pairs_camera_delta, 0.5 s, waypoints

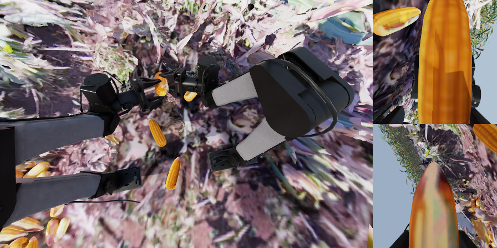R -93 -173 490, -96 -17 20, 2 70 72, 47. L -104 -129 458, 83 -40 39, -1 -70 -71, 66. Camera 715, 7 -26 -96

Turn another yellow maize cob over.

R: position x=-1 y=+2 z=-1 rotation rx=+0.4 ry=-0.4 rz=-0.9 grip=-12 | L: position x=-1 y=-10 z=-2 rotation rx=+1.0 ry=-0.4 rz=-1.6 grip=-12
